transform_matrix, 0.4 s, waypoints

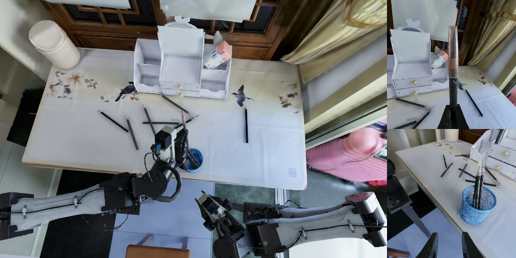R 46 -27 166, 59 69 -42, 76 -65 1, 30. L 216 38 317, 92 -38 -13, -35 -91 20, 8. Camera 51 0 885, 30 2 -95, 8 -100 0
right matrix: 0.264 0.759 0.595 0.046 0.321 -0.651 0.688 -0.027 0.910 0.009 -0.415 0.166; gripper: 0.030
left matrix: 0.195 -0.353 0.915 0.216 0.136 -0.914 -0.382 0.038 0.971 0.199 -0.131 0.317; gripper: 0.008

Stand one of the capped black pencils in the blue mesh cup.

right matrix: 0.261 0.755 0.601 0.046 0.311 -0.655 0.688 -0.028 0.914 0.007 -0.406 0.166
left matrix: 0.160 -0.319 0.934 0.206 0.074 -0.940 -0.333 0.032 0.984 0.122 -0.127 0.262; gripper: 0.001
